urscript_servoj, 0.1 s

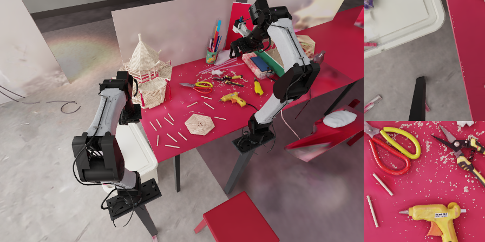R joints -13 77 98 -83 -7 -12, 281 -354 317, 50 1 -87, 1 -100 -1, 95. L joints -25 75 70 -73 -3 -8, 235 209 182, 22 -4 -97, -29 -96 -2, 34. Camera -323 254 836, 56 -28 -78, -46 -89 0
servoj([-0.2250, 1.3376, 1.7185, -1.4426, -0.1172, -0.2018]) # right
rq_move(0) # right
servoj([-0.4437, 1.3063, 1.2259, -1.2668, -0.0520, -0.1438]) # left
rq_move(165) # left

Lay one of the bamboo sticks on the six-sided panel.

servoj([-0.5364, 1.3546, 1.1437, -1.1796, -0.0645, -0.2225]) # left
rq_move(166) # left
